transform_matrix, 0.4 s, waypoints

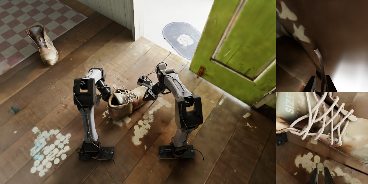R 284 -56 154, -11 64 -76, 83 -36 -43, 13. L 327 151 28, -39 -45 -80, 84 18 -51, 19. Camera -173 -31 1008, 51 1 -86, -1 -100 -3
right matrix: 0.553 0.826 -0.114 0.284 0.675 -0.363 0.642 -0.056 0.489 -0.432 -0.758 0.154; gripper: 0.013
left matrix: -0.377 0.842 -0.385 0.327 0.872 0.183 -0.453 0.151 -0.311 -0.507 -0.804 0.028; gripper: 0.019

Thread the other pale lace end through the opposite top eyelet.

right matrix: 0.553 0.826 -0.114 0.284 0.675 -0.363 0.643 -0.056 0.489 -0.432 -0.758 0.154; gripper: 0.012
left matrix: -0.370 0.860 -0.352 0.333 0.869 0.186 -0.460 0.150 -0.330 -0.475 -0.816 0.031; gripper: 0.020
